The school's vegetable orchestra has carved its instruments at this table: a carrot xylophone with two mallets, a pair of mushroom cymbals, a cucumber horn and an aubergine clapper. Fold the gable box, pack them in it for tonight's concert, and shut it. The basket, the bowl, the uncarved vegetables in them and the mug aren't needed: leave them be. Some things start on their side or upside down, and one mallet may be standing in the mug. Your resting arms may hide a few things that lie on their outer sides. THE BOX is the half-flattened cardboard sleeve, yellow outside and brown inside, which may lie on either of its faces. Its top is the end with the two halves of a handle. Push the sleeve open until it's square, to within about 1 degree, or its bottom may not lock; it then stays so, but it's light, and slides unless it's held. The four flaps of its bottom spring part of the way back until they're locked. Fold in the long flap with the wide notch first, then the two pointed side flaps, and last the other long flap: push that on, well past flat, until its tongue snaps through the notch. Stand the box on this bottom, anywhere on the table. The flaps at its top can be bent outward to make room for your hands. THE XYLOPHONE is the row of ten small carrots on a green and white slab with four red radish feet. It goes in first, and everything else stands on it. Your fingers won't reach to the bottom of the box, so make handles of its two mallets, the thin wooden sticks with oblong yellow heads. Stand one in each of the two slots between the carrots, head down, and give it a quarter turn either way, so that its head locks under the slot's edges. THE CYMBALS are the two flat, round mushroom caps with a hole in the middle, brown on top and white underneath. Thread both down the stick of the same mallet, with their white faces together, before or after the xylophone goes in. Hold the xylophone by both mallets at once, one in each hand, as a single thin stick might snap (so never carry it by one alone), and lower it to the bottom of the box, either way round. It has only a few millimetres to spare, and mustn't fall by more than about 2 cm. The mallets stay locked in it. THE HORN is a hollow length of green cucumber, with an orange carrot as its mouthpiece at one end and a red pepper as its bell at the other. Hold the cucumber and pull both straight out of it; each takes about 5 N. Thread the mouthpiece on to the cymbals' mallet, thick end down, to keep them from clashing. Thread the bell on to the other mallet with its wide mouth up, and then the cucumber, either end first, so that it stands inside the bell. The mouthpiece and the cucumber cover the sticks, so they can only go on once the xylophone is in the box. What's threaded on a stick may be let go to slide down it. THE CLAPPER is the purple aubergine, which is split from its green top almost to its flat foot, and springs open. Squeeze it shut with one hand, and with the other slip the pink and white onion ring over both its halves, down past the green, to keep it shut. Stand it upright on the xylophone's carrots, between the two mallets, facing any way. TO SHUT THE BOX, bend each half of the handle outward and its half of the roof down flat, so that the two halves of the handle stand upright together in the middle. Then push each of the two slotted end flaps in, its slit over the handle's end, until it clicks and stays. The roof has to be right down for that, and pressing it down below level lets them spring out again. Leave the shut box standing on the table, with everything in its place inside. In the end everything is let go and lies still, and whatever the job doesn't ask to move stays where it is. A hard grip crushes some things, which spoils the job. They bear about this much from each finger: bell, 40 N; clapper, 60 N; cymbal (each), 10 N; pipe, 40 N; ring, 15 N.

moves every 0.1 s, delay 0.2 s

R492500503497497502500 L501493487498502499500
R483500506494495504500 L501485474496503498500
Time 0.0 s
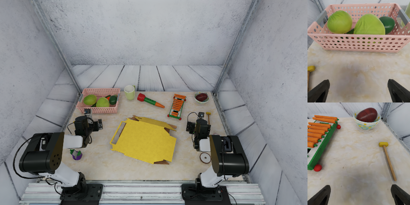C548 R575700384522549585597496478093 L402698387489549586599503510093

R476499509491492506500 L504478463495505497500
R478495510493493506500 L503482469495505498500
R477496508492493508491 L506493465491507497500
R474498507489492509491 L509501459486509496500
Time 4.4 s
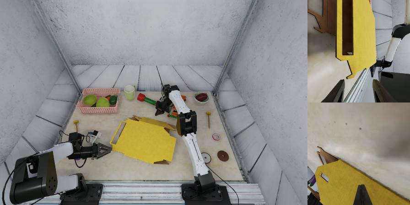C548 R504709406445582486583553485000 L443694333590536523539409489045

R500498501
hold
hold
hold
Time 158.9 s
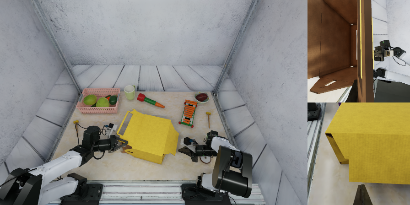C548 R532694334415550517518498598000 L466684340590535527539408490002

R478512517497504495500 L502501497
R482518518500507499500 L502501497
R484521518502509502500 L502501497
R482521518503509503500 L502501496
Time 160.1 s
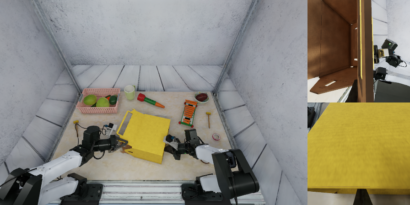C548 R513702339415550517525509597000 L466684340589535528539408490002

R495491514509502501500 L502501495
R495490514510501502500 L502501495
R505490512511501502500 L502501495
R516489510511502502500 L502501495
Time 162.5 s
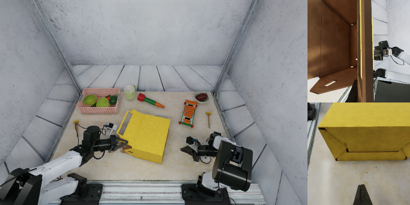C548 R539697337415547524527500596000 L466684340589535528539409490002

R501499498 L502501495
R501499498 L502501495
L502501495
L502501495
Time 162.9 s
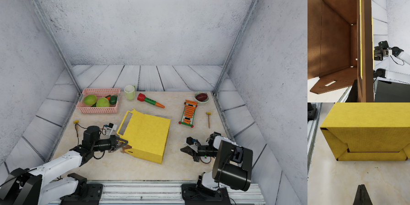C548 R539697336415547523527500596000 L466684340589535528539409490002

L502501495
L502501495
L502501495
L502501495
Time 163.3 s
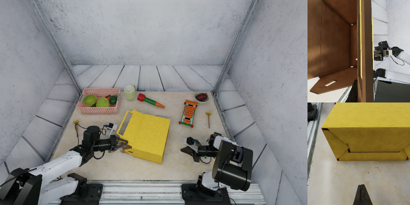C548 R539697336415547523527501596000 L466684340589535528539409490002

L502501495
R503488508499500497500 L502501495
R506476516498499494500 L502501495
R507470519497498492500 L502501495
R507468517495498491500 L502501495
R507470512491499491500 L502501495
R507471511491500491500 L502501495
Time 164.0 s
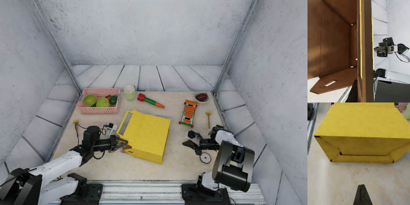C548 R542688344417551524525496597000 L466684340589535528539409490002

R507471511491500491500 L502501495
R507473512490501490500 L502501495
R507475511490501491500 L502501495
R509470515490501489500 L506485493501501505498
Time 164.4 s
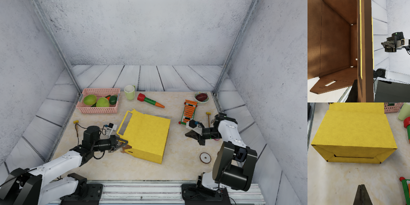C548 R545676351422559523524495597000 L466684340589535528539409490002

R511464519490502488500 L511468491503501511498
R513459523491502487500 L513460490504502516498
R513458522491503486500 L513453493504503517498
R509476509490503490500 L511452499508505517498
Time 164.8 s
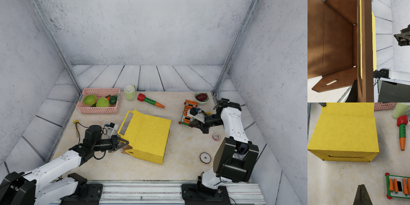C548 R549662361429567522524494597000 L468682337584547527551414490002

R504494498490503494500 L512452502511507516498
R501507490490502497500 L512454504513510515498
R500507494494501498500 L512455505514511514498
R500506497496501498500 L511455506515514511498
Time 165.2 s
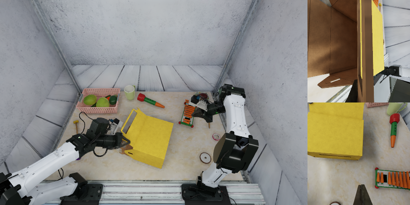C548 R552654364434573520526497597000 L470674336571567523570431484002

R500505499497501498500 L511456506515516509498
R500505499 L510459507516518507498
R500504500 L510460507516520506498
R500503500 L510462507517522504498
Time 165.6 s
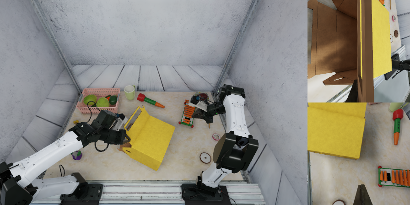C548 R552655363436574518527499596000 L470669337558579519580449468002

R500502500 L511462507517522504498
L512463507518523502498
L512463508518523501498
L510465509518523500498
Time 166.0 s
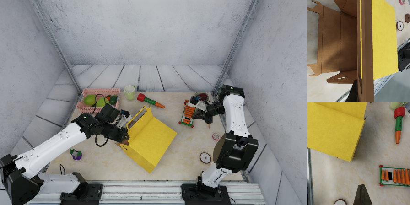C548 R552656363436575517527501596000 L469666338548586515578466448002

L510465509519523500498
L509467510519523499498
L508467511520523498498
L508469511520524497498
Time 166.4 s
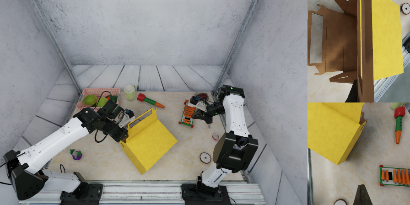C548 R552656363436575517527501596000 L467664338541590515567481429002

L508469512520524496498
L508469512520524496498
L508469512521523496498
L509470511522523495498
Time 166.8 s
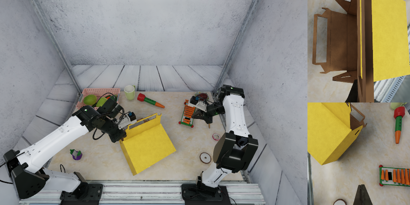C548 R552656363436575518527500596000 L465662339537592515549495413002

L509471509523523494498
L508471507525522493498
L507471505526521492498
L508471505527519491498
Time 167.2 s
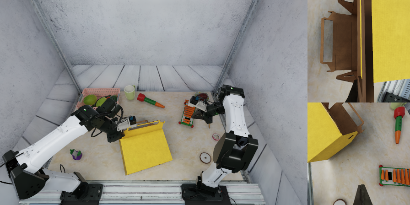C548 R552656363436575518527500596000 L463662339535592519528509404002

L511471507527517490498
L514471508525515488498
L515470509524514488498
L515470509524514487498
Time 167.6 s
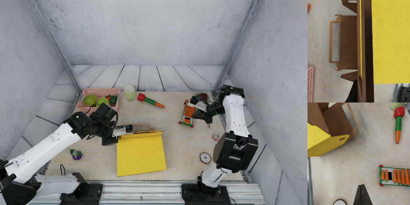C548 R552656363436575518527500596000 L459663337535590527510524404002

L513471508523513488498
L512473509519509489498
L513474511515506491498
L513475512512503491498
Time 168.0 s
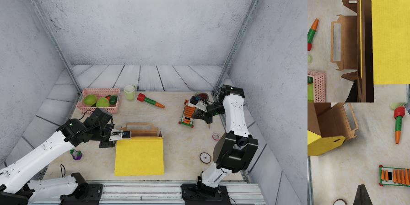C548 R552656363436575518527500596000 L459662336542584533500536407002

L512476511511502491498
L511476511510501491498
L511476511510501491498
L511477511509500491498
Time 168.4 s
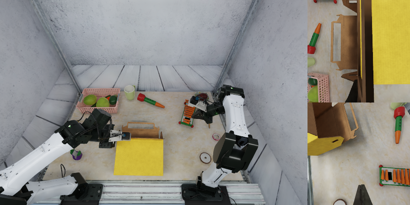C548 R552656363436575518527500596000 L460661336543584534498539408002

L511478510508500491498
L511479509507499491498
L511482507505500491498
L511484505503500492498
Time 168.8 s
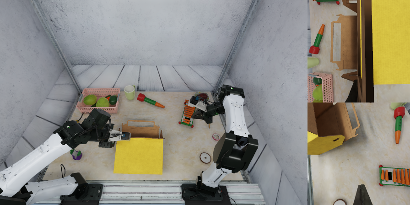C548 R552656363436575518527500596000 L460660337543582538497543410002

L509487503502500493498
L507491501500500495498
L505494499499500496498
L504497498499501497498
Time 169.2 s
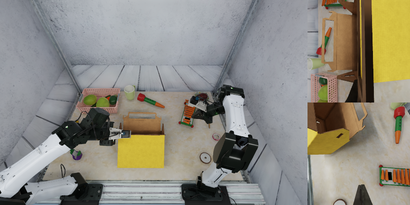C548 R552656363436575518527500596000 L461657339547578542500547412002

L503499498
hold
hold
hold
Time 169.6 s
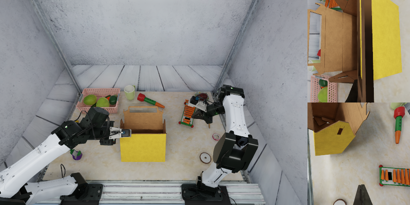C548 R552656363436575518527500596000 L463656339549577541501546411002

hold
hold
L498503508
L497506516500499501498
L498508518
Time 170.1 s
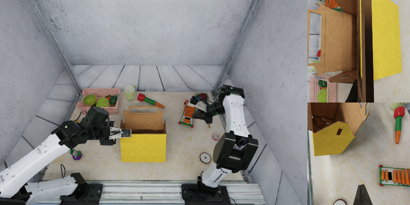C548 R552656363436575518527500596000 L463656339550577540501546411002

L500510516
L502510509
L502510505
L501512503
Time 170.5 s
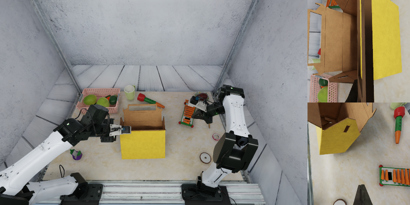C548 R552656363436575518527500596000 L462656343549576542503547412002

L500515502
L500516491501501503498
L501514481505502503498
L499513474508501502498
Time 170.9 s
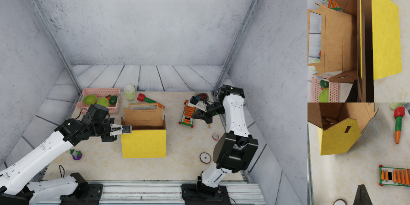C548 R552656363436575518527500596000 L462658344550576542502547412002

L497511474509499502498
L494512479509496503498
L494513482510494503498
L493515483510493503498
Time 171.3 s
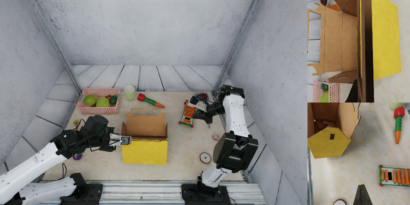C548 R552656363436575518527500596000 L464659332554571545497555416002

L492517484511492503498
L492518486510491503498
L492518488511491503498
L491518492510490503498
